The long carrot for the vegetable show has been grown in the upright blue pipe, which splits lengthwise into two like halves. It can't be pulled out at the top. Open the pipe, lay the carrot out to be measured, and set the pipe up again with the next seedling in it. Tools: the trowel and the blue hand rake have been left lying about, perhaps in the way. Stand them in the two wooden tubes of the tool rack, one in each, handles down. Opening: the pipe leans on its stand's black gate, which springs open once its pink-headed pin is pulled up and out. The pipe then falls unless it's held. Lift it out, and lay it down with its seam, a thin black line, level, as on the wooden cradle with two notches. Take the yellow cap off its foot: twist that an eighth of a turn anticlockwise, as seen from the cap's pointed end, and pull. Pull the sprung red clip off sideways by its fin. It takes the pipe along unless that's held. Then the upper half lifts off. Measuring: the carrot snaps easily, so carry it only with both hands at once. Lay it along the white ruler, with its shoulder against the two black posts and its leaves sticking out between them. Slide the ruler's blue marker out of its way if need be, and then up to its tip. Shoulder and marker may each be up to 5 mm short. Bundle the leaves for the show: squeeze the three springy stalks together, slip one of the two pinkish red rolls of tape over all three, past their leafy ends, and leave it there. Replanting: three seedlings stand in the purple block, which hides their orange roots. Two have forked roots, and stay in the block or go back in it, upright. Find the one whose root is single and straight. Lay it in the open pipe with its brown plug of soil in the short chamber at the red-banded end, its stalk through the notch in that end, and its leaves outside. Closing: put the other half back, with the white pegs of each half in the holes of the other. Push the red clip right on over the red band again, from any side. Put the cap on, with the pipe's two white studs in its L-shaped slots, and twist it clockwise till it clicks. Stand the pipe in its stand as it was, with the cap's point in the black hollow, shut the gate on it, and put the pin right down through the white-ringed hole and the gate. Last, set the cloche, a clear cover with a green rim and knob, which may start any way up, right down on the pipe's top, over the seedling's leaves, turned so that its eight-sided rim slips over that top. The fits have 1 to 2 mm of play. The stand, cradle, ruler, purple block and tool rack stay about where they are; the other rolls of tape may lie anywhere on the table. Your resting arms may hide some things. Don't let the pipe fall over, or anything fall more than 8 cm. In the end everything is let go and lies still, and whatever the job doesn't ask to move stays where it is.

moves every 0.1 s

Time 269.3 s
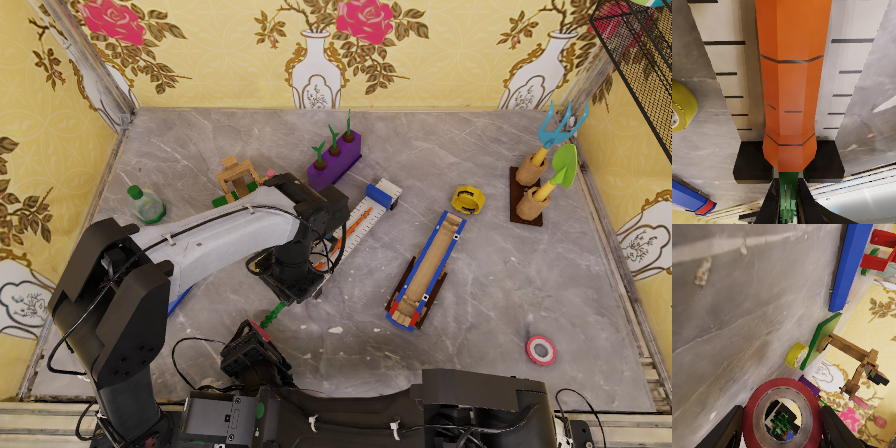C560 R460665293479559578451424543053 L472664308484596478578499437010

R508498508
R508497508500503499490
R508497508
R506496506
R505496504
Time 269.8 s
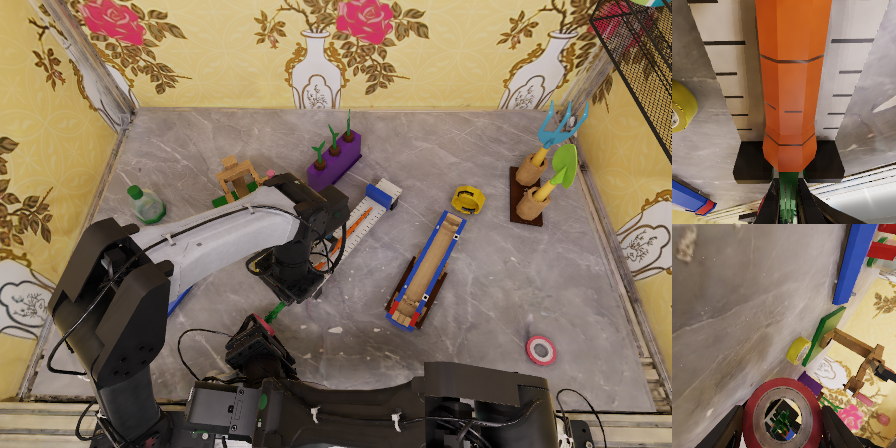C560 R462665296481559579452425544053 L472664308484596478578499437010

R504497502
R504497502
R503498502
R502499501
hold
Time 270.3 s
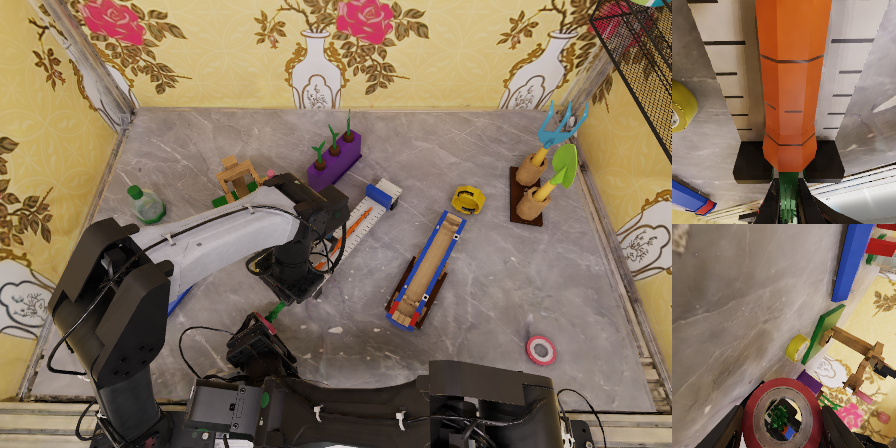C560 R463664296481559579452425545053 L472664308484596478578499437010

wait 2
R503500502500501500490
R505500505500502499490
R507501507
R507501508500503499490
R507500508500503500490
R506500507
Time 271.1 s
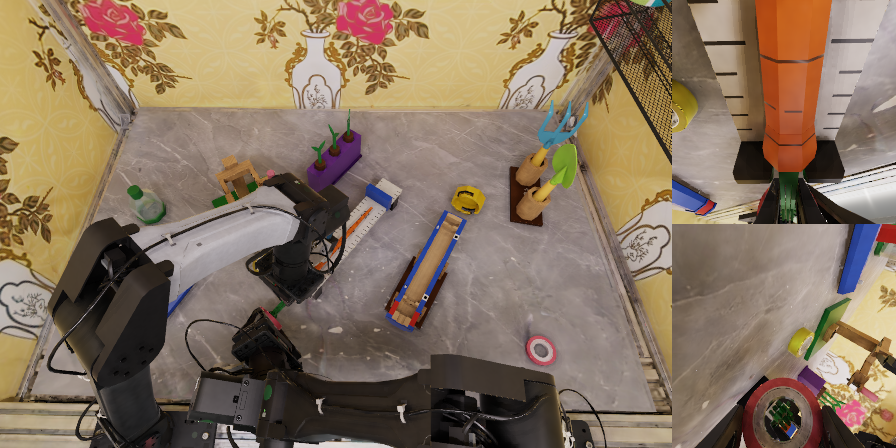C560 R465665298484559579451426546053 L472664308484596478578499437010

R505500505500502500490
R505500505500503501490
R504499506
R503499506
R504500506500502500490
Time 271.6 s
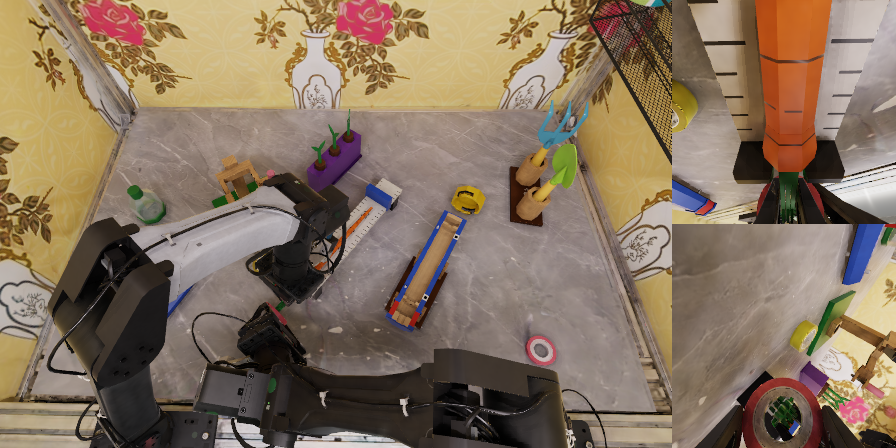C560 R467665301486559579452426547053 L472664308484596478578499437010

R504500507500502501490
R504500505
R504500506500502500490
R503499506500502501490
R502498505
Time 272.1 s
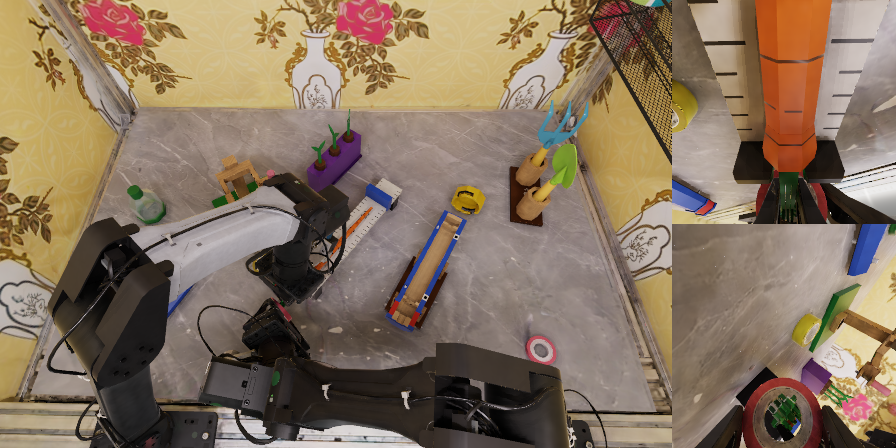C560 R469666303488559580453426548053 L472664308484596478578499437010

R501498504
R500499502
hold
hold
hold
R500500500500501501526
